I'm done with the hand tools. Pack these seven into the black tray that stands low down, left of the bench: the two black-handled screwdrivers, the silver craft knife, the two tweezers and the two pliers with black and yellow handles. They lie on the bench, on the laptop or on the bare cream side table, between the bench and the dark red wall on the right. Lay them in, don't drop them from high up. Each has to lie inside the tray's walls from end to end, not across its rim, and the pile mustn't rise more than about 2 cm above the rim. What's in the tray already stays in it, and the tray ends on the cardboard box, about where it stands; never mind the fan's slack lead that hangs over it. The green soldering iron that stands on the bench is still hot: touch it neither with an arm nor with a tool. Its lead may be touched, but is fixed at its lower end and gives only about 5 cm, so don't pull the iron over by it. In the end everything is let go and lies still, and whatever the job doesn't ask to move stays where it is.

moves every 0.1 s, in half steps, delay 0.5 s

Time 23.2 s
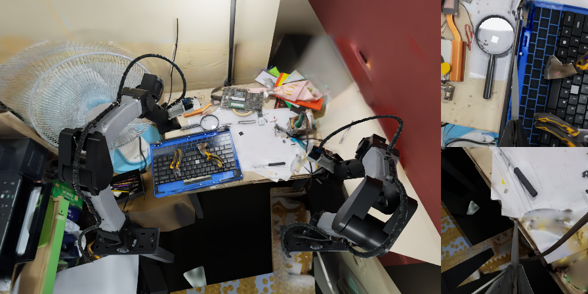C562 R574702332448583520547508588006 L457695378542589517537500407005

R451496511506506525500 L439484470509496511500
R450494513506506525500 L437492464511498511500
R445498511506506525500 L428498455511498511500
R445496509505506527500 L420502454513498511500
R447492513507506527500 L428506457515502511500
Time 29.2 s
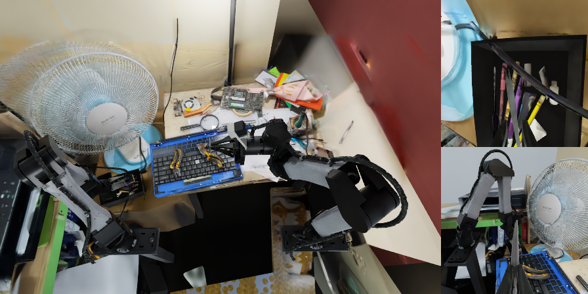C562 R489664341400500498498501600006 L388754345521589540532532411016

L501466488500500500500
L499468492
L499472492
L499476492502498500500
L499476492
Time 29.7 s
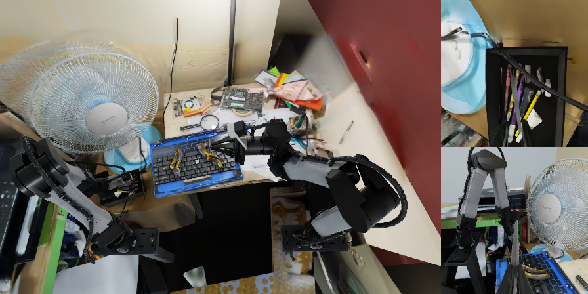C562 R489664341400500498498501600006 L390747343522589540532532411016

L499474494
L496476496
L496480496
L496488496
L494490495
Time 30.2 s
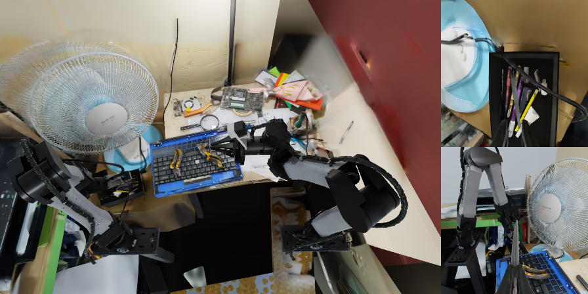C562 R489664341400500498498501600006 L390742342523589540532532411016

L494492497
L494492497
L492492499
L492492499
L492494499
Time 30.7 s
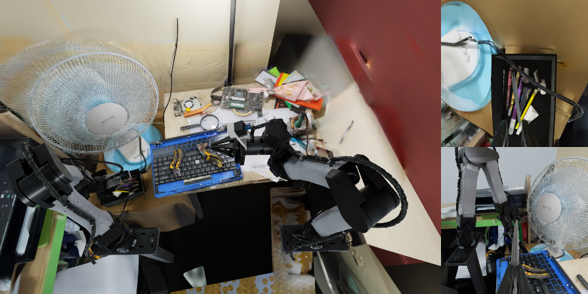C562 R489664341400500498498502600006 L391740342523589540532532411016

L496498500
hold
hold
hold
L508490501502500496500
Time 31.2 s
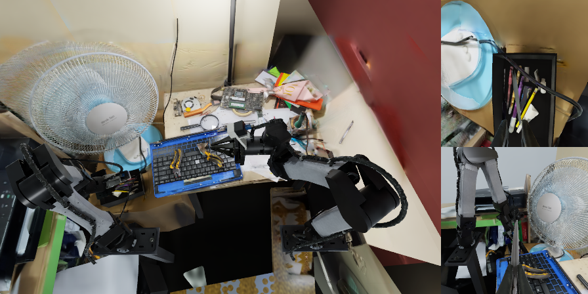C562 R489664341400500498498502600006 L390740342522589541533533411016

L514478503503500492500
L521458508505498488500
L527442513505496486500
L541426528508494479500
L554416539509490471500
L574414561512488461500
L585416577515486453500
L585430577515486451500
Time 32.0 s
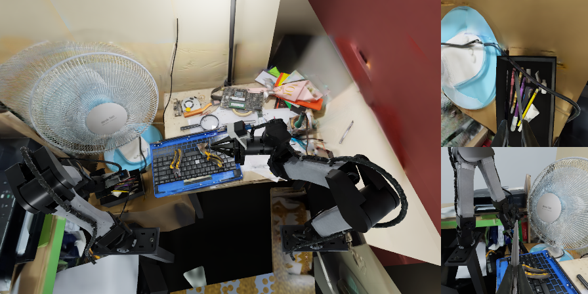C562 R489664341400500498498502600006 L391736342523587543534534412016

L579440572513486453500
L564446568514486459500
L564442564516490461505
L568440561518494462505
L567444553518496464500
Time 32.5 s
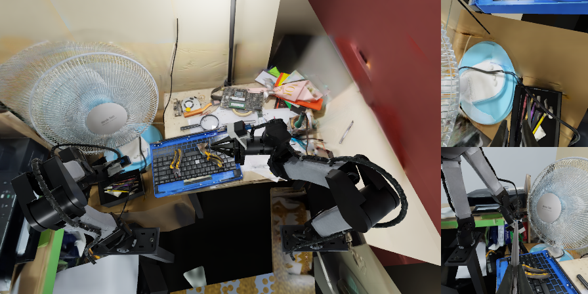C562 R489664341400500498498502600006 L405720351538577551545533417016

L573444537518502464500
L578442526516504463500
L578438522517508466500
L592426509518514462500
L603416498518518458500
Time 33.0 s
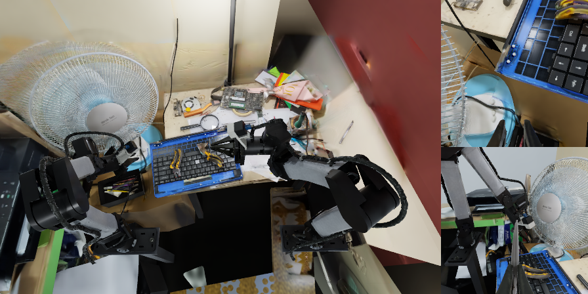C562 R489664341400500498498502600006 L419713360552564557555525421020

L615408479518524456506
L616402469518528456506
L610400462516532457505
L605398458514534457500
L597400453512538461500
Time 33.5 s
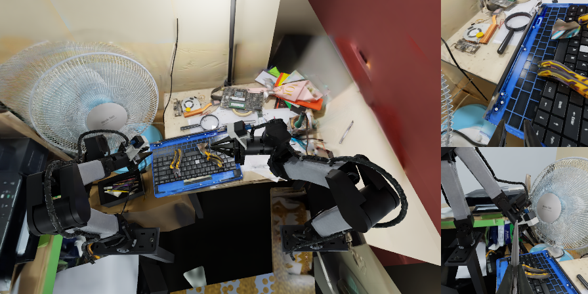C562 R489664341400500498498502600006 L435704360568547556555517418020

L589404448510538463500
L577408453505540464500
L569412454503542468500
L560420464499542472500
L557430471496544476500
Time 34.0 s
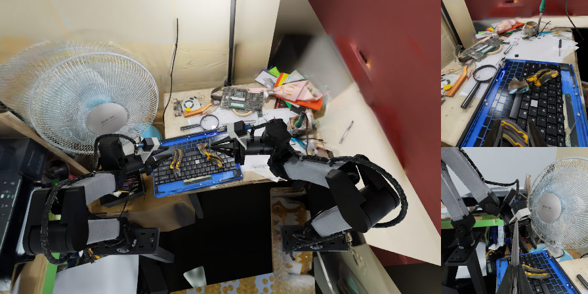C562 R489664341400500498498502600006 L457690350588524541540508409027

L555442487500534482500
L553448497505524486500
L546456500507514491500
L538464506507508491500
L527472511507504493500
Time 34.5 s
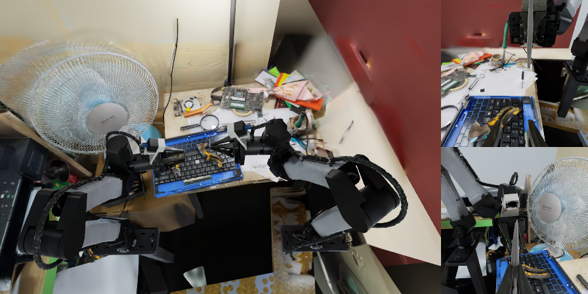C562 R489664341400500498498502600006 L470678340599507515516498401027

L525478514509500495500
L525476516511498495500
L527478517511498495500
L528482519510496497500
L526484521508494497500
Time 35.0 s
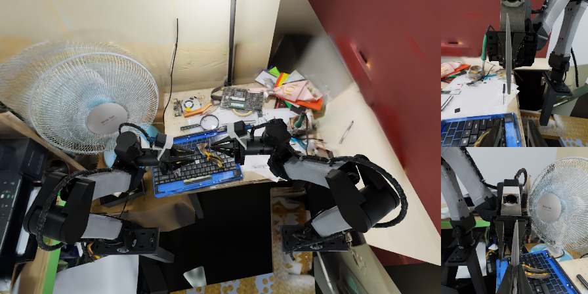C562 R489664341400500498498502600006 L477674338600502502502494400027

L520482522510492497500
L514486521508492497500
L510486521508492497500
L510486519508494497500
L510486519508494497500
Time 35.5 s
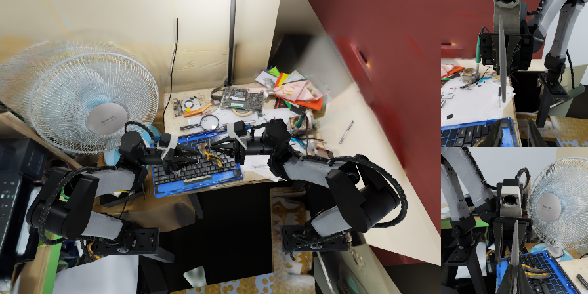C562 R489664341400500498498502600006 L481673337600502498498494400027

L510486519508494497500
L508488517508494497500
L505490511506496497500
L503494506
L502496502
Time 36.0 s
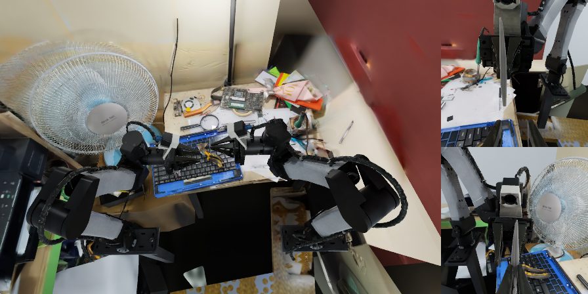C562 R489664341400500498498502600006 L481673337600502499499495400027

hold
hold
hold
hold
L516500500
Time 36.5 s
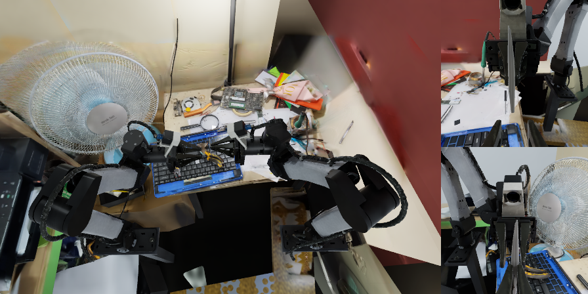C562 R489664341400500498498501600006 L483671340600500502502498400027

L528498501
L534498503498500502500
L527500507
L521504508496496504500
L517508508496496504500
L511510507496496504500
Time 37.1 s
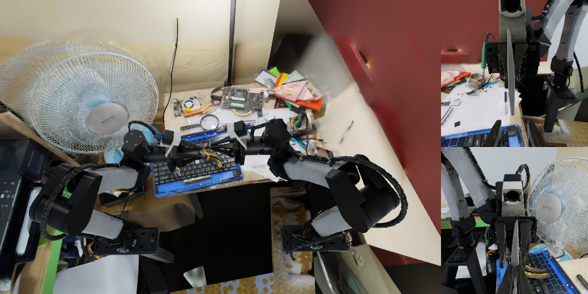C562 R489664341400500498498501600006 L485671339600500500500499400027

L511510507
L514508505
L518508504
L512506503
L506506505500498502495
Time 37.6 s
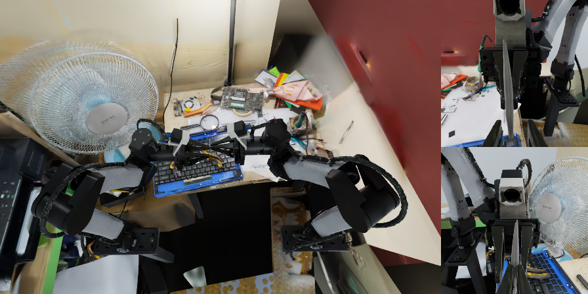C562 R489664341400500498498501600006 L489669340600500500500498400027

L499506506500498502495
L500506504500498502494
L500506502500498502494
L500506502500498502494
L500506502500500502494
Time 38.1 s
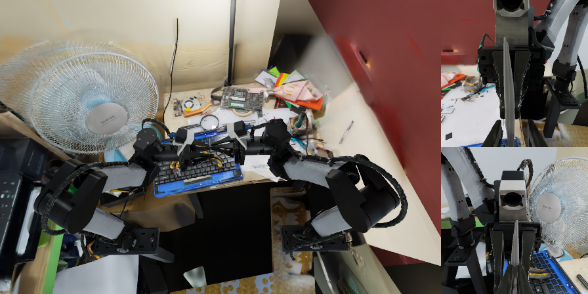C562 R489664341400500498498501600006 L492670340600500501501497400026

L500504500500500502494
L500502500500500500495
L500500500500500500495
L500498500500500500495
L500498500500500500495
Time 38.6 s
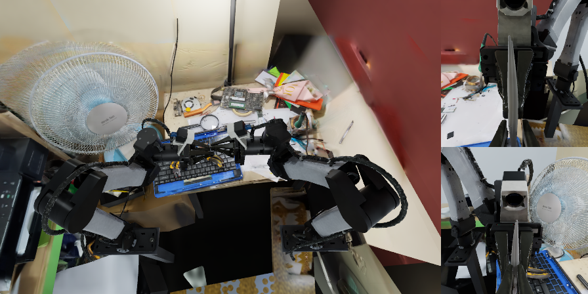C562 R489664341400500498498501600006 L492670340600501502502497400015

L500498500500500500495
L500498500500500500495
L500498500500500500496
L500498500500500500507
L500498500
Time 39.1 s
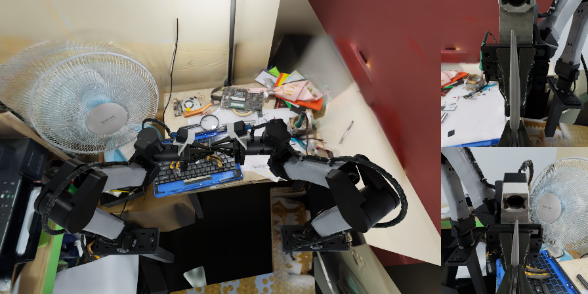C562 R489664341400500498498502600006 L492671341600501503503497400006

L500500500
hold
R500500500500500500516
R500500498500500500516
R500500498500500500510
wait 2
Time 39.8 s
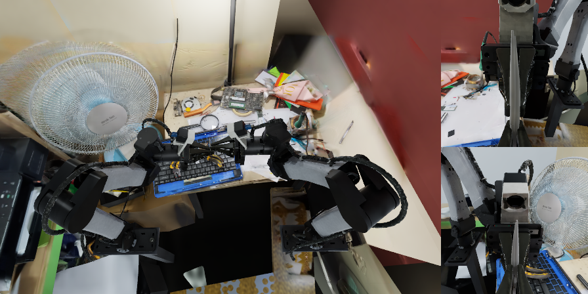C562 R489664341400500498498502600006 L492671341600501503503497400006

hold
R518496504498504500500 L482498498
R533494509496506500500 L466500499
R547484529490518497500 L446520501503492506500
R554478541480526496500 L430540501505482513500
R541488532480522494500 L444542495503486512500
R533492537475524494500 L453558504500482518500
R527492549471530493500 L456572516500476524500
